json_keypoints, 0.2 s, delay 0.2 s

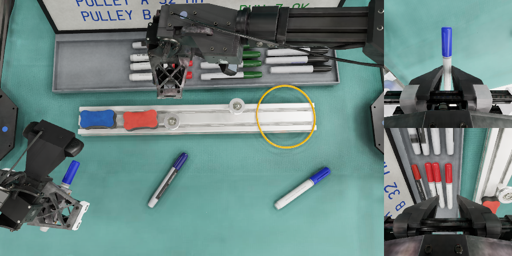R 114 53 82, 12 10 -99, -99 -2 -12, 34. L -142 254 81, 1 2 -100, -39 -92 -2, 13. Camera -130 1 681, 20 0 -98, 0 -100 -1
{"right": {"points": [100.2, 40.4, 200.7, 141.1, 53.3, 85.4, 87.6, 52.2, 79.0]}, "left": {"points": [-143.1, 252.2, 200.8, -148.9, 238.9, 80.5, -136.0, 269.4, 81.1]}}

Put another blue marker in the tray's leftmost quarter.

{"right": {"points": [98.6, 36.9, 201.8, 144.7, 52.0, 87.2, 79.7, 47.4, 79.3]}, "left": {"points": [-133.2, 250.6, 207.9, -135.8, 244.3, 87.7, -127.2, 262.3, 88.2]}}
